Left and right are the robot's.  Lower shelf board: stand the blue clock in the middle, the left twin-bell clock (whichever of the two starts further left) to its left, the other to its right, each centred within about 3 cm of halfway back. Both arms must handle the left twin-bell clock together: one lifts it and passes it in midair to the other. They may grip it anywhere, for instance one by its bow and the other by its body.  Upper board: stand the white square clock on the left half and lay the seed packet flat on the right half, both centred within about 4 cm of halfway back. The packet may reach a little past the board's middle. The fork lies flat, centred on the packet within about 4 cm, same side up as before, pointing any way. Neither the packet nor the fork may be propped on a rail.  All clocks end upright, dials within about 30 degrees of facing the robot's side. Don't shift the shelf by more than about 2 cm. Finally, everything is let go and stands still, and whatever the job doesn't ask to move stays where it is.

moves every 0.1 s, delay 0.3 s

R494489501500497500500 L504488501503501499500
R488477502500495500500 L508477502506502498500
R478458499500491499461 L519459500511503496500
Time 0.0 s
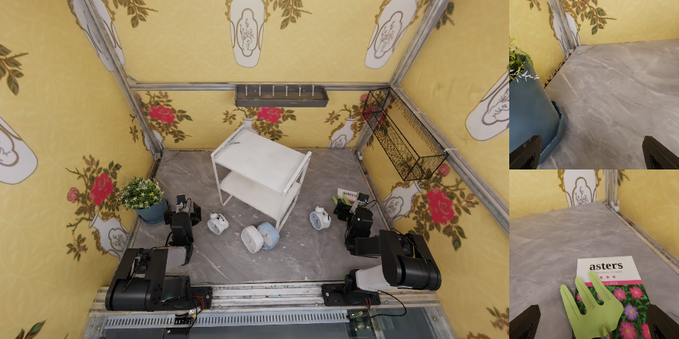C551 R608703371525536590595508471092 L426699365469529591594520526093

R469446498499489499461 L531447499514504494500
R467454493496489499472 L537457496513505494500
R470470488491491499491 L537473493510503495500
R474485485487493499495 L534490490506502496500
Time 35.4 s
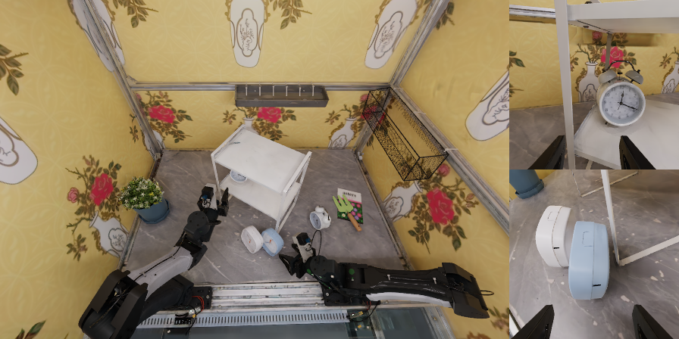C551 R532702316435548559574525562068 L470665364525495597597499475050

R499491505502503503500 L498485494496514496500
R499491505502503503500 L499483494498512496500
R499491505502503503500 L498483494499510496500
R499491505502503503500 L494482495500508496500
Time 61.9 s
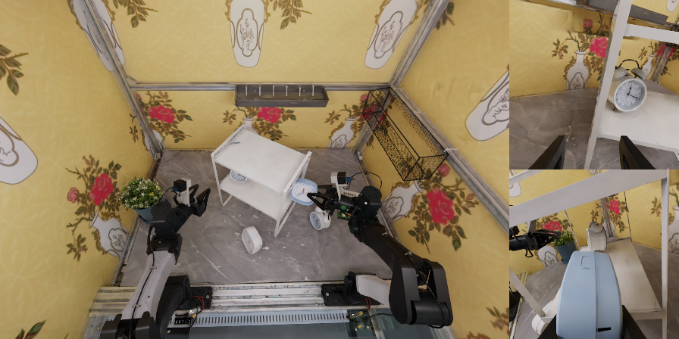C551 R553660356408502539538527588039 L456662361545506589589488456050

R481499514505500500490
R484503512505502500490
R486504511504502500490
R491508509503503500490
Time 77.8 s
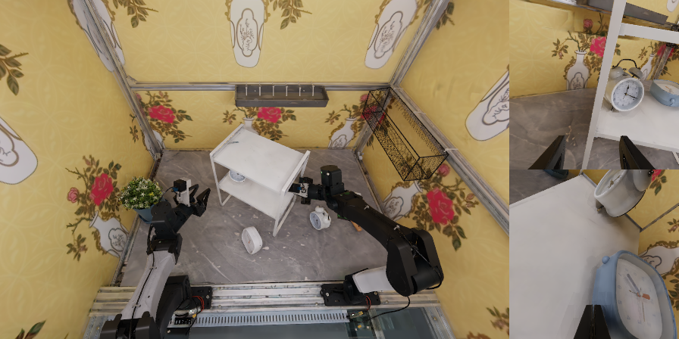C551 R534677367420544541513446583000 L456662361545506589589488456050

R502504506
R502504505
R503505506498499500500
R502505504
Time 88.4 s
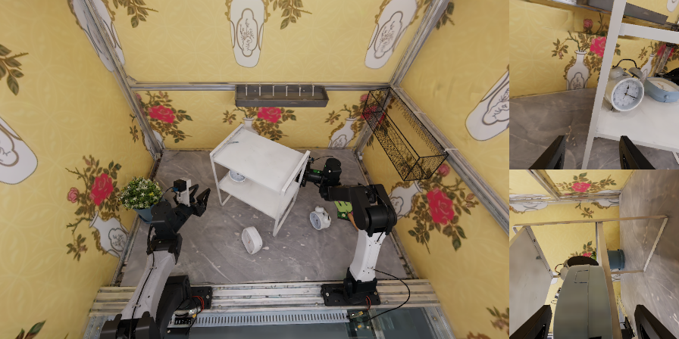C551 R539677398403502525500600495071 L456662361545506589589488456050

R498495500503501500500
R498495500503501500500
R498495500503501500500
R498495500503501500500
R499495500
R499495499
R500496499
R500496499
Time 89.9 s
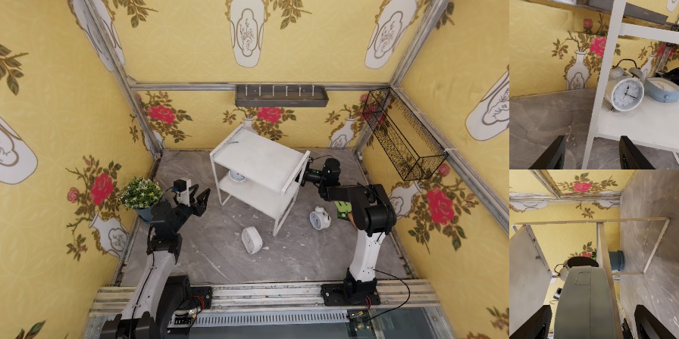C551 R538677398403501525501600497071 L456662361545506589589488456050

R501497500
R501489500
R500481501502501501500
R500482501502501501460
R500486501501501501460
R500492502500501500460
R501494502499501500460
R501494502499501500460
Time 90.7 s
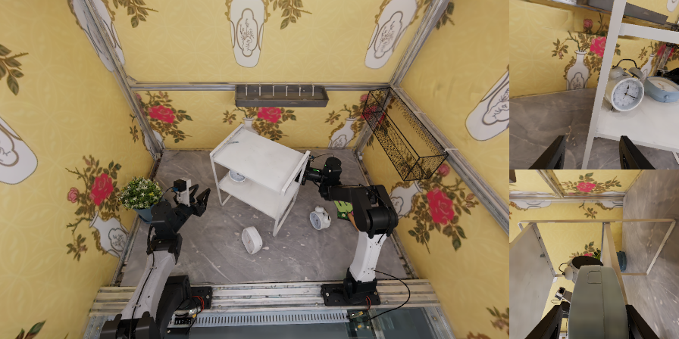C551 R538674398403500525500600500047 L456662361545506589589488456050

R501493502500501501460
R501493502
R501493502
R501493502
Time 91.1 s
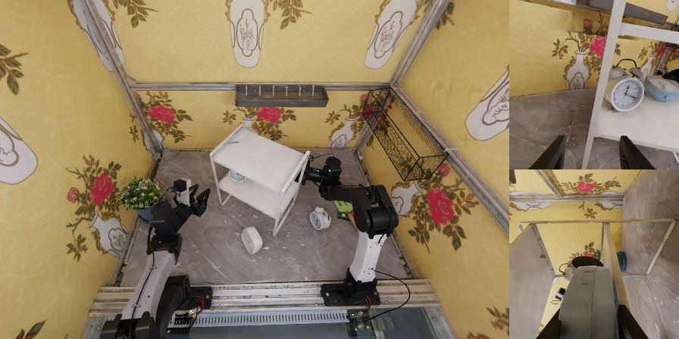C551 R538674398403501526500600499041 L456662361545506589589488456050

R501493502
R501493501
R501493501
R500493501
R500494501
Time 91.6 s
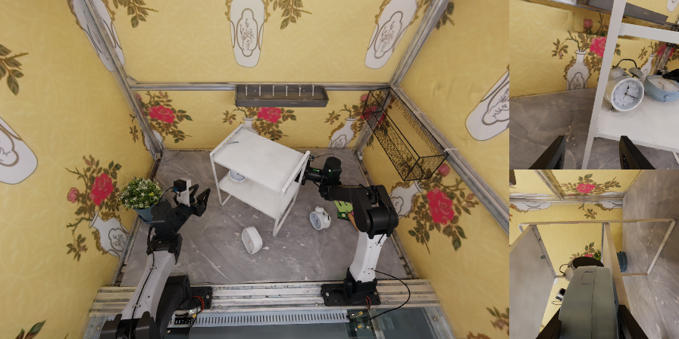C551 R538674398403501526500600498041 L456662361545506589589488456050

R500494501
R500494501
R500494501
R500494501
R500495500
R500496500
R500498500
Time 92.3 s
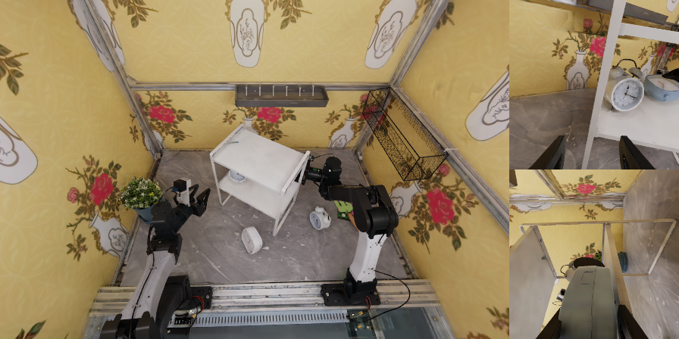C551 R538673398403500526500600498041 L456662361545506589589488456050

hold
hold
hold
R504489502501499500490
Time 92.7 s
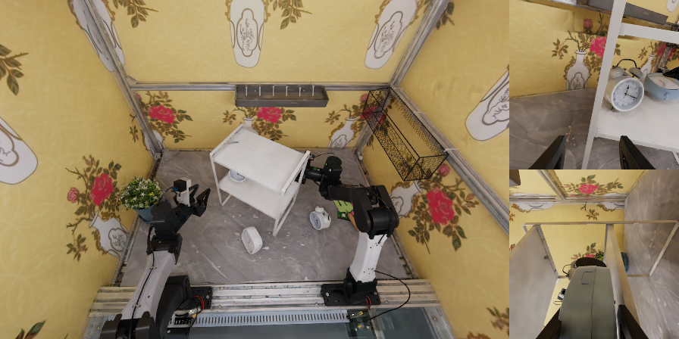C551 R538672398404500526499600499041 L456662361545506589589488456050

R507478505
R516484515499498499490
R524497523496498499490
R524512522493499499490
R529523519495500497490
R532528515497500496490
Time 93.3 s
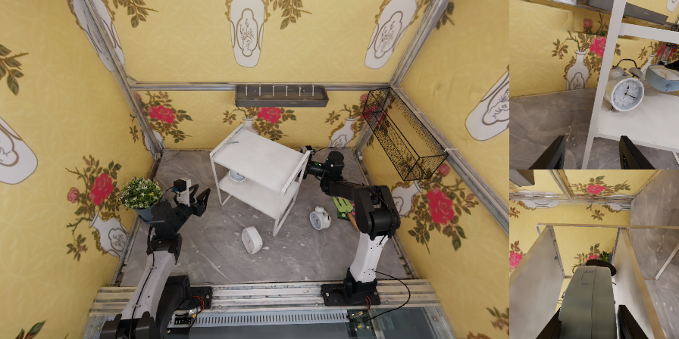C551 R539664401403498525499600505041 L456662361545506589589488456050

R531523512500500495490
R537516507507501494490
R539514500511501493490
R534514495510501494490
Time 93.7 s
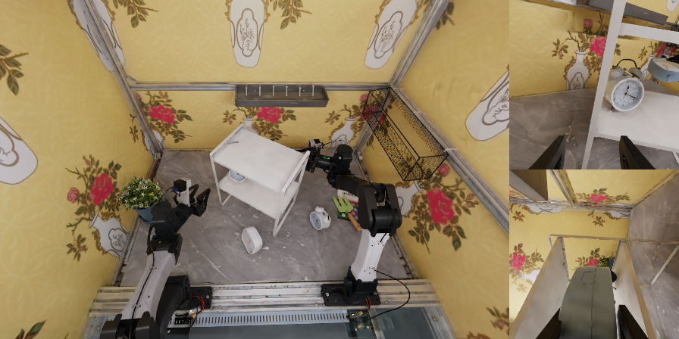C551 R549662407404499528501600507041 L456662361545506589589488456050

R534508487513501493490
R533503479516501492490
R527502477514500493490
R528502473516500492490
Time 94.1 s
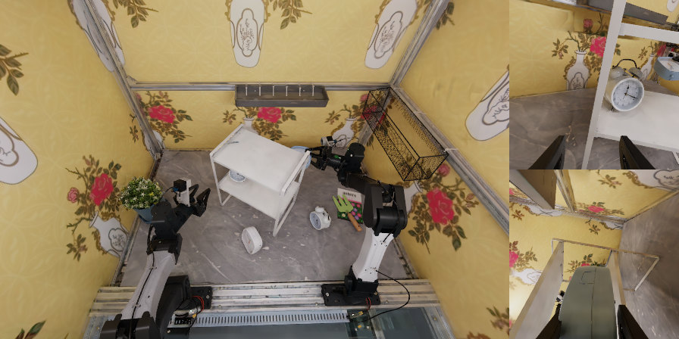C551 R561662409405500532507598520041 L456662361545506589589488456050

R528506469517500492490
R522511473512500493490
R519510469514500493490
R516509464516500492490
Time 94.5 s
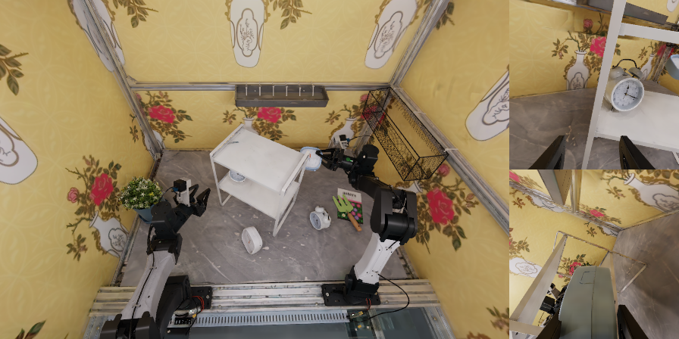C551 R570658403407501536515591538041 L456662361545506589589488456050

R511511469511499494490
R508507466514500493490
R504507462516501492490
R501511467511500494490
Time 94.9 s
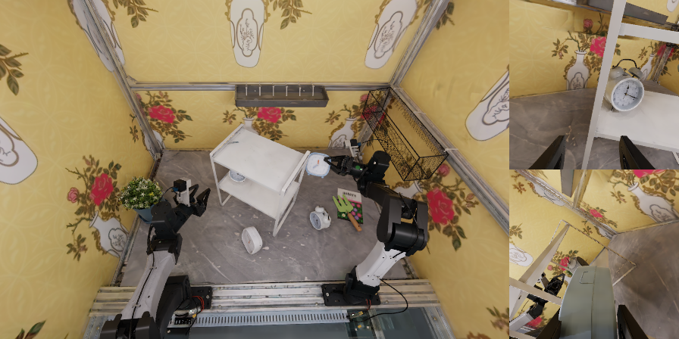C551 R577657393408501539523582552041 L456662361545506589589488456050

R496508466513501493490
R492509466515503491490
R485512460516504491490
R482508461517504490490
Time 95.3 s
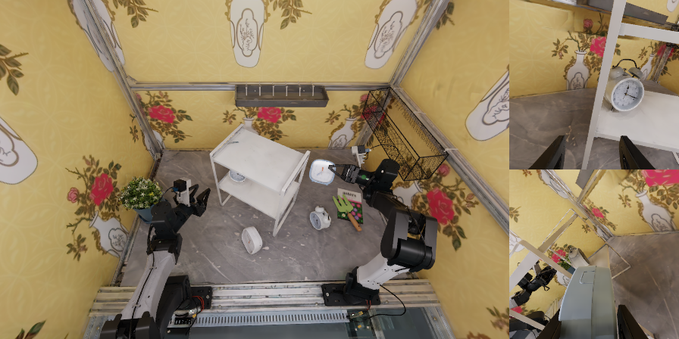C551 R578654382409501541530569566041 L456662361545506589589488456050

R486510473513504493490
R485512479510503493490
R487515484507504495490
R487515485506504495490
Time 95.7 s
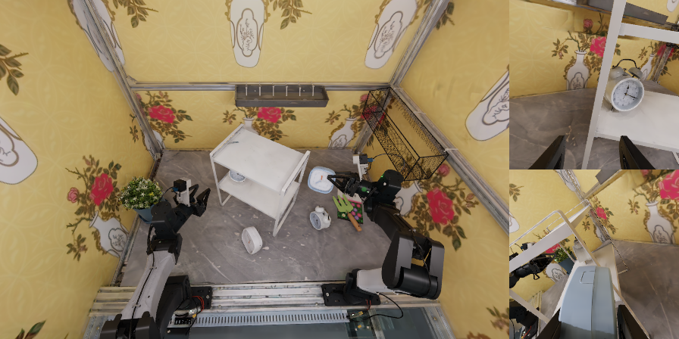C551 R572652368410501544538550578041 L456662361545506589589488456050

R489515487504503496490
R494516493501503497490
R495518496499503498490
R496520496497503499490
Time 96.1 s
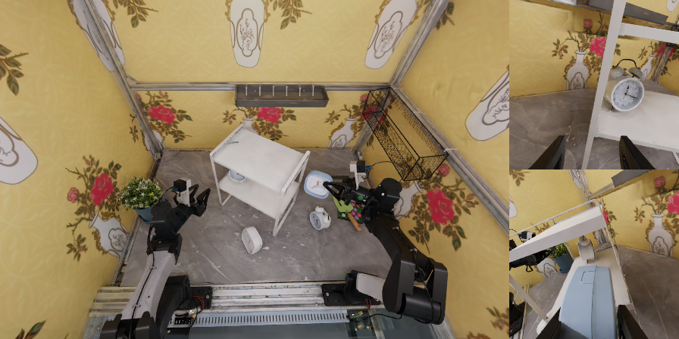C551 R567651360411500546543535583041 L456662361545506589589488456050

R495520495497502499490
R495518495497502499490
R495517496497502499490
R496518497497501499490
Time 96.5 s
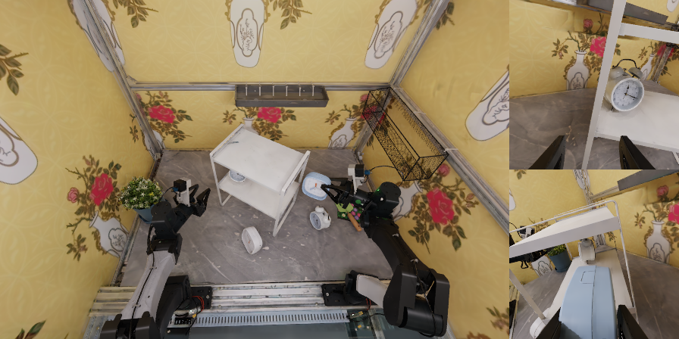C551 R565650357412500547546527585041 L456662361545506589589488456050

R498518499495501500490
R500519502493501501490
R501518503493500501490
R501518502493500501490
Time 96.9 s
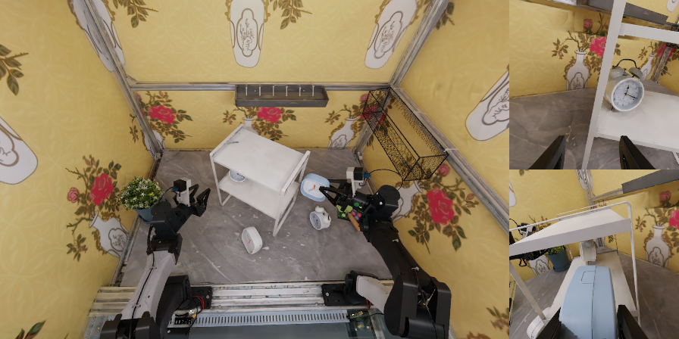C551 R563650355412499548547522586041 L456662361545506589589488456050

R500518502493500501490
R501518502493500501490
R500518502493500501490
R501518502493500501490
R501518502493500501490
R501518502493500501490
R501518502493500501490
R500518502493500501490
R500516502493500501490
R500512502495500500490
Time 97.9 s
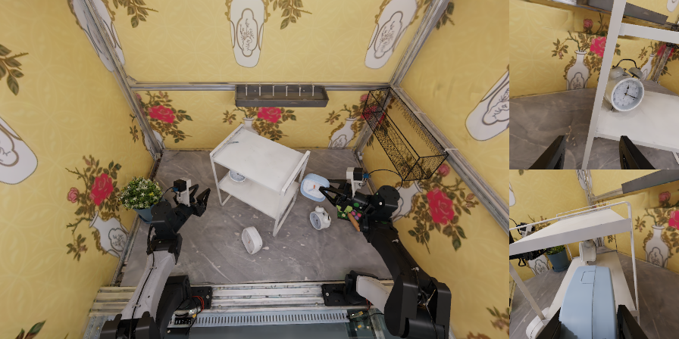C551 R563650355413499548547522585041 L456662361545506589589488456050

R500509501496500500490
R500508501497500500490
R500507501
R500506501
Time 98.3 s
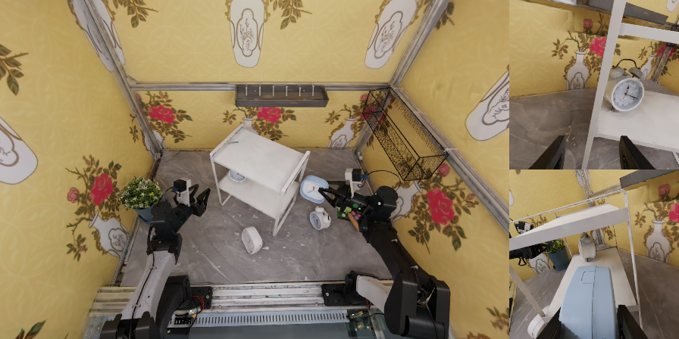C551 R563653355413500548547525585041 L456662361545506589589488456050

R500506501
R500506501
R500506501
R500506501
R500506501
R500505501
R500504500
R500502500
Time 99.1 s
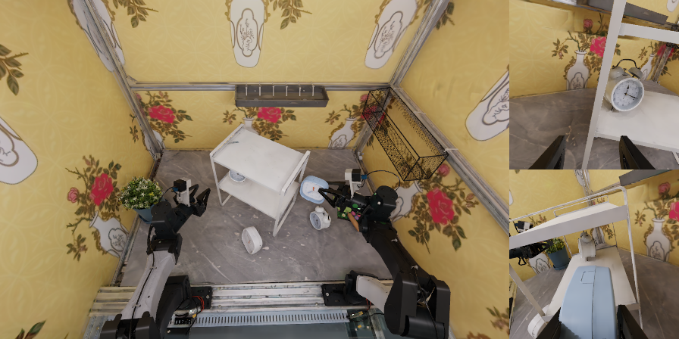C551 R563653355413501548547526584041 L456662361545506589589488456050

hold
hold
hold
R493498507503498501490
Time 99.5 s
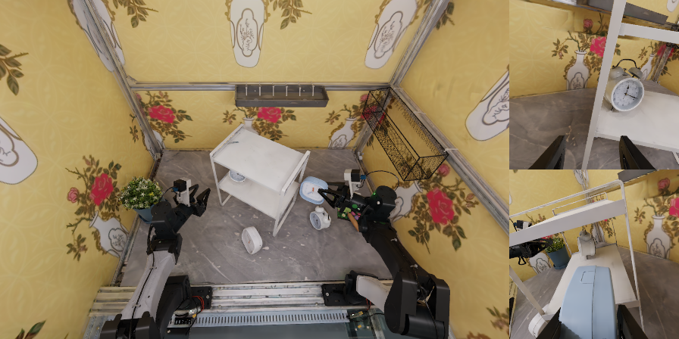C551 R563654356413501548547528584041 L456662361545506589589488456050

R486495513505495501490
R476495517506492502490
R471489517507490502490
R466482515509487501490
R464479512509485501490
R467482510508486501490
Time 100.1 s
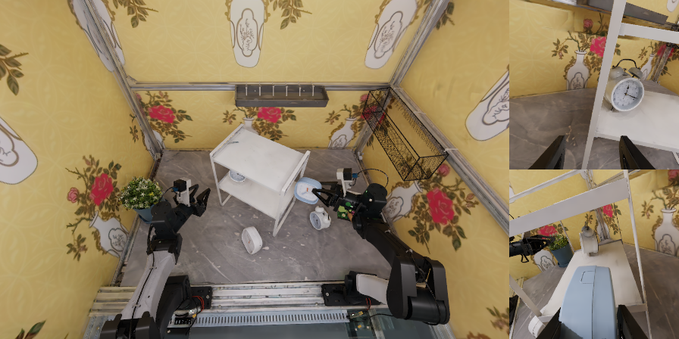C551 R557659359409502542541531586040 L456662361545506589589488456050

R469487509506488501490
R476491509506493501490
R481494509506498501490
R484495507506500501490
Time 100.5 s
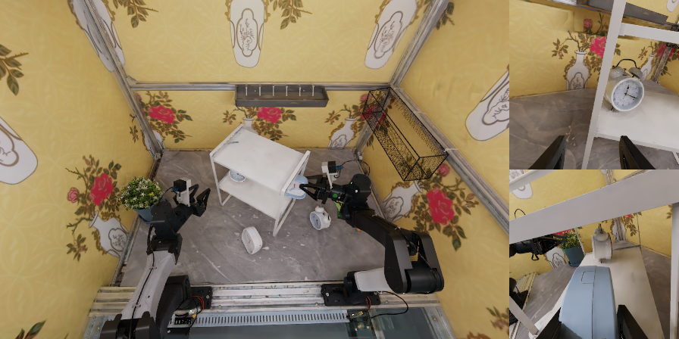C551 R546658364404500529528528592040 L456662361545506589589488456050

R486496508506501501490
R490501506505501501490
R495507505504502501490
R497508504504502501490
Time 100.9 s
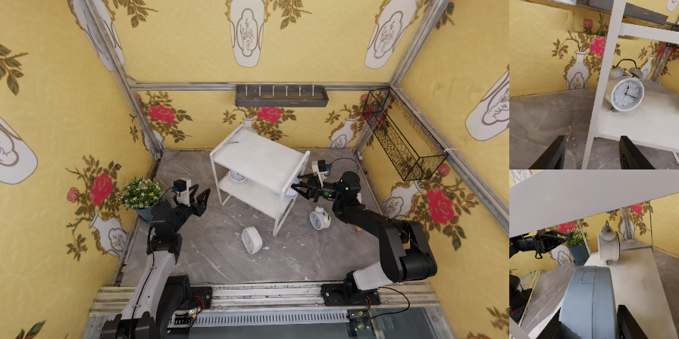C551 R539660365403500523523528593040 L456662361545506589589488456050

R497513502
R498510502499501500490
R500507501
R500507501496500500514
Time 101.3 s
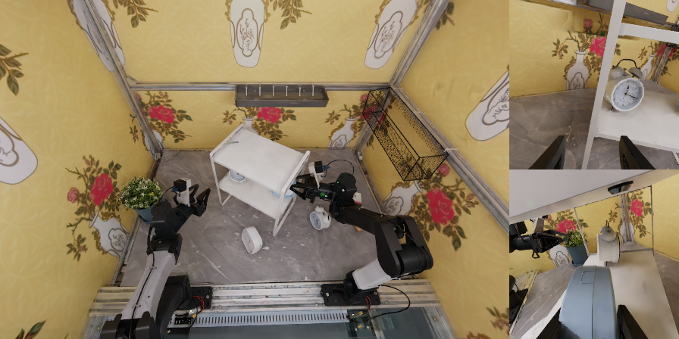C551 R537661365403498524523524594040 L456662361545506589589488456050

R500508501496500500509
R500507501496500499508
R500506501496500500500
R500504501497500500500
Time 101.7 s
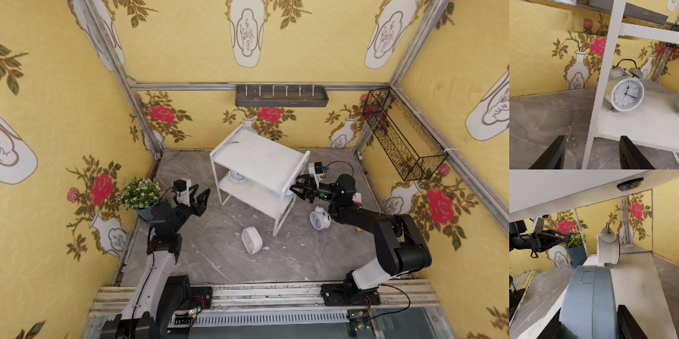C551 R537661365403497524523522595045 L456662361545506589589488456050

R500503500
R500503500
R499503497
R498502494499501500500
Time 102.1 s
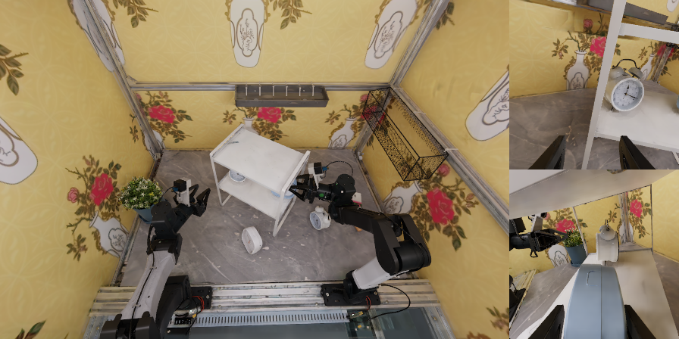C551 R537662366403498524523524594049 L456662361545506589589488456050

R498502492
R498500492499500500500
R499496495
R499495498
R500496500
R500496502
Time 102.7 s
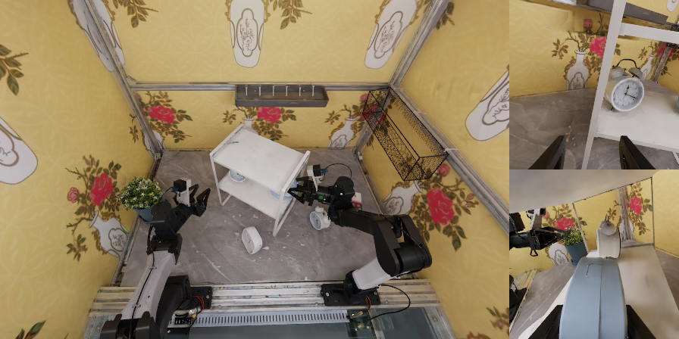C551 R536664364403499525524526594049 L456662361545506589589488456050

R500496503501498500500
R501495503
R501495504
R501495504
R501496505
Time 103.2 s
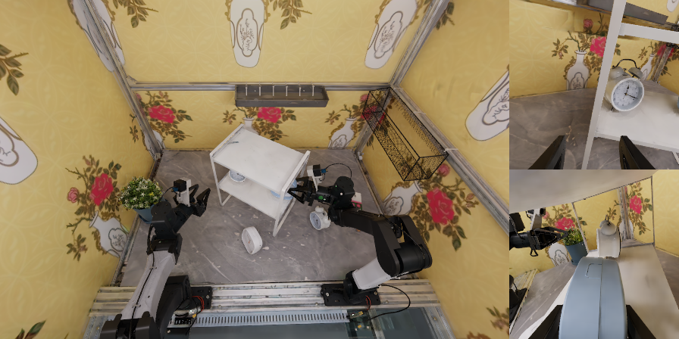C551 R536664364403499525524526594049 L456662361545506589589488456050

R501496505
R502496505
R502496505
R502496505501500500529
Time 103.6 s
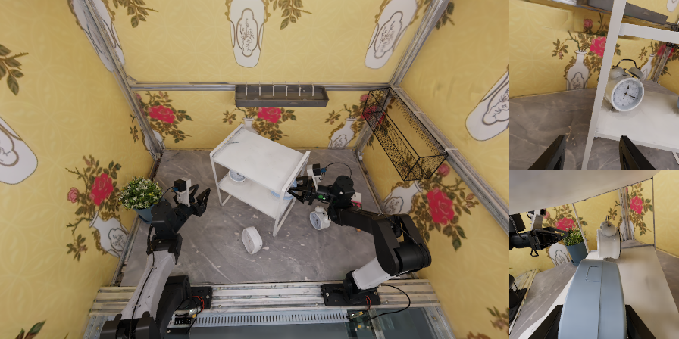C551 R536664365403499524523526594049 L456662361545506589589488456050

R502496504501500500529
R502496504501499500516
R502496504
R502496504
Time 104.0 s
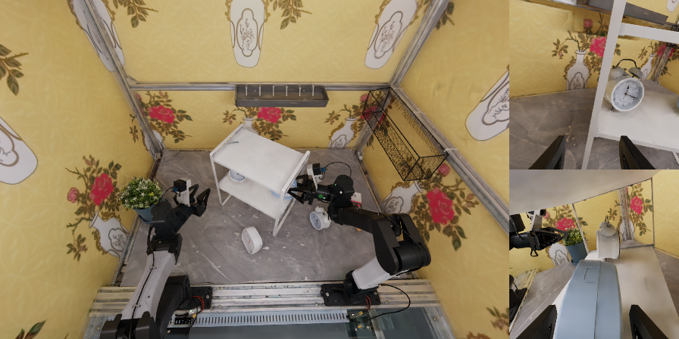C551 R536664365403499524523526594070 L456662361545506589589488456050

R501496503
R501496503
R501496503
R501496503
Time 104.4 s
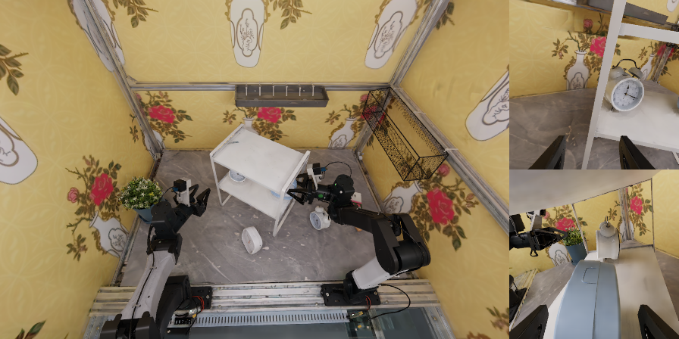C551 R536664365403499524523525594078 L456662361545506589589488456050

R501496503
R501497503
R501497503
R501499502
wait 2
R510497496499500500500
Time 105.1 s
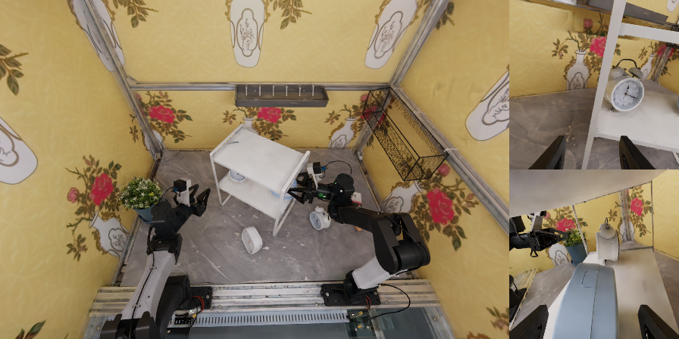C551 R536663366403499524523525594078 L456662361545506589589488456050

R519495490498500500500
R531490487
R537487483
R526491485498498501500
R517496486502497498460
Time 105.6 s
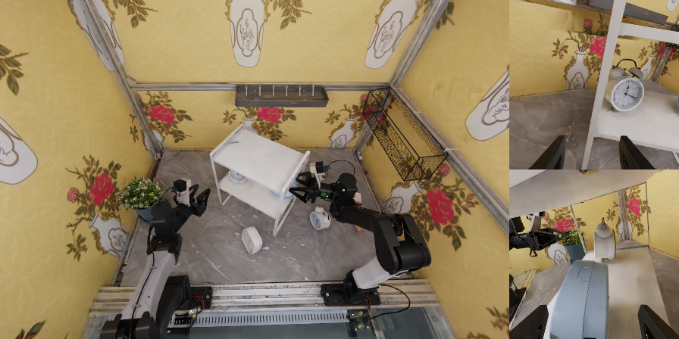C551 R541662366403499525524525594078 L456662361545506589589488456050

R511497488508497495460
R506501489515499490460
R502504493520502487461
R497509494522502484471
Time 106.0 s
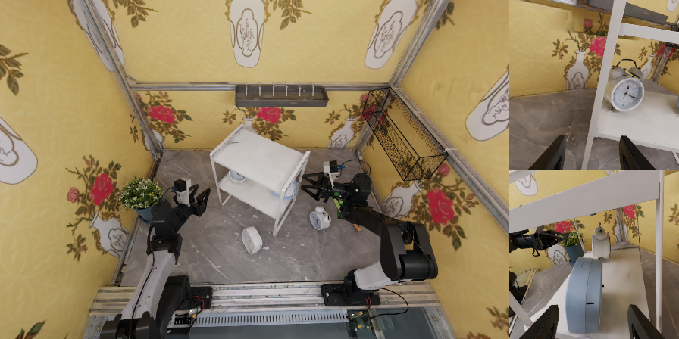C551 R550659365403499525525523594049 L456662361545506589589488456050

R496515496521502483495
R495518496520502482500
R495518495520501481500
R495517494521501480500
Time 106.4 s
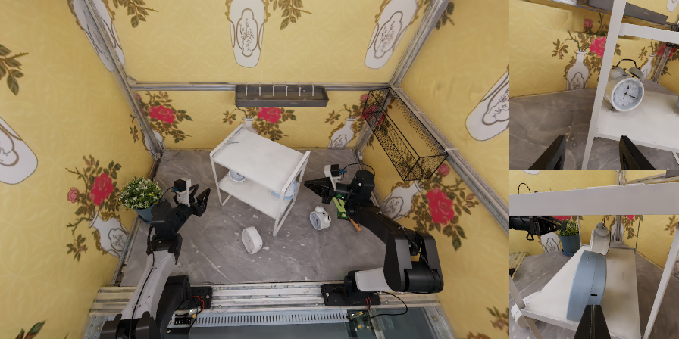C551 R551660362404505527527502596000 L456662361545506589589488456050

R496515495521500479500
R497514494521500478500
R498514495520500478500
R499513494520499478500
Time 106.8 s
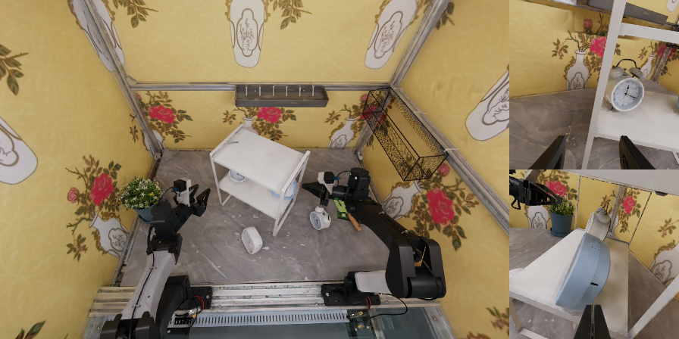C551 R549665362406516531527478594000 L456662361545506589589488456050

R499512494520499478500
R500511495520499478500
R500510495520499478500
R500507496517499481500
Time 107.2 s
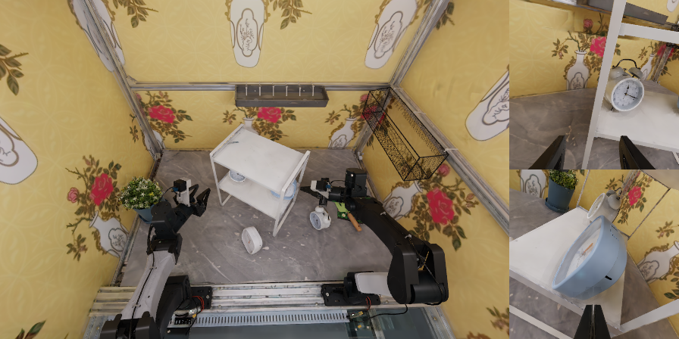C551 R548670361411529535520455587000 L456662361545506589589488456050

R501505497514499484500
R501504498509499489500
R501504498504499494500
R499501497502499497500
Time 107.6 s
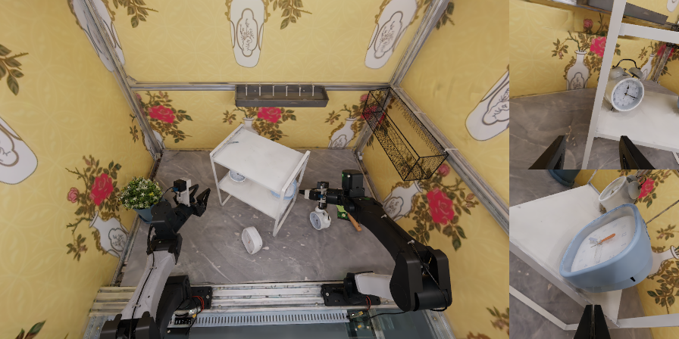C551 R548674360417539540508438578000 L456662361545506589589488456050

R498499497
R498499497
R498498496
R497498496
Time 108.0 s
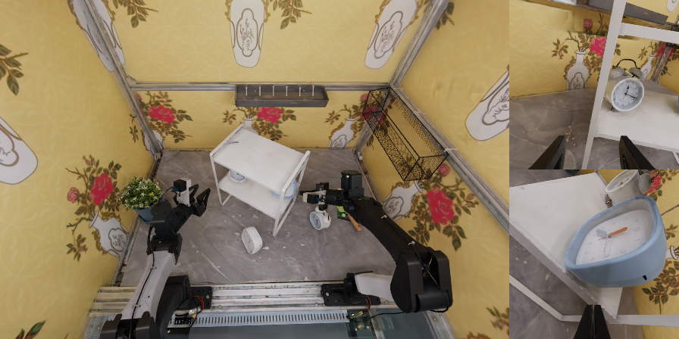C551 R548676360420543541503433575000 L456662361545506589589488456050

R497498496
R497498496
R498498496
R498498496
R498498497
R498497497
R498497497
R498497497
R495496501
R491495505501500501500
R489495507
R489497508
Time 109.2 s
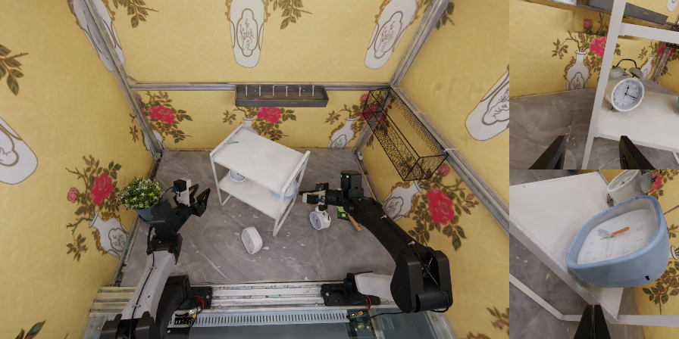C551 R548676360420543541502433574000 L456662361545506589589488456050

R490498508
R490498508
R488497509
R487497510
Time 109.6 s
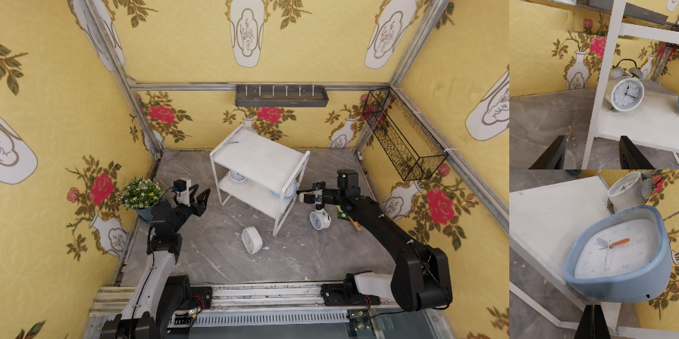C551 R545676360419543540501433574000 L456662361545506589589488456050

R486496511
R485495511501503501500
R484495511501503502500
R485496510501502502500
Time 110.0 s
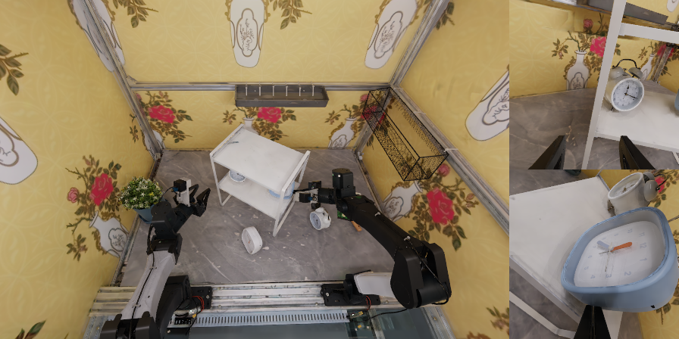C551 R541676361419544540501433574000 L456662361545506589589488456050

R489496510
R491496509
R491495507
R490496506
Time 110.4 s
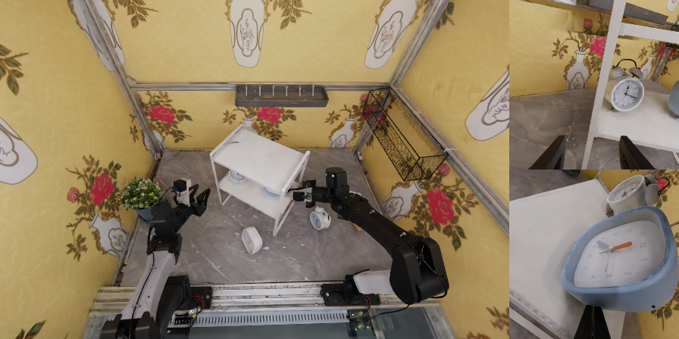C551 R537676363420544540501433574000 L456662361545506589589488456050

R490496506501500501500
R494497504
R497498501500500501500
hold
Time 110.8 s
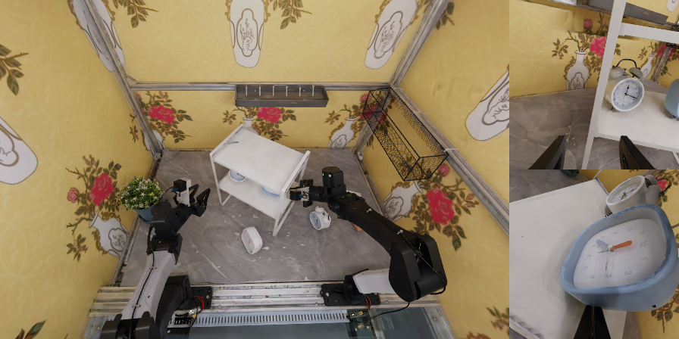C551 R534677364420544540501433574000 L456662361545506589589488456050

hold
hold
R499498500
R499498500
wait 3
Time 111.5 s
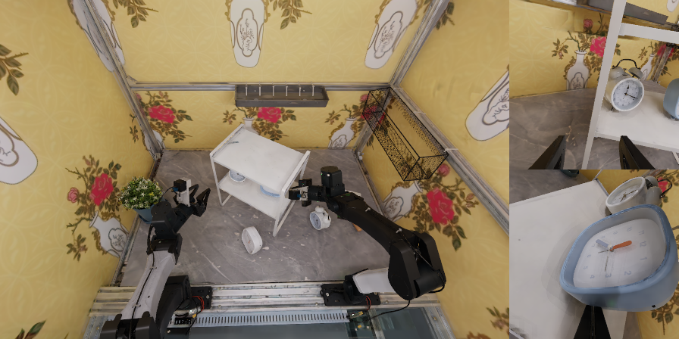C551 R533676364420544540501433574000 L456662361545506589589488456050

hold
hold
R496497504501501501500
R492496508
R487497510
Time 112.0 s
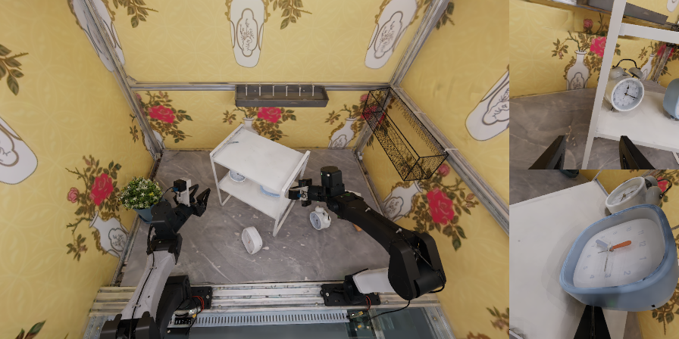C551 R533676364420544540501434575000 L456662361545506589589488456050

R485499512501502500500
R485500511
R485500511
R485500512
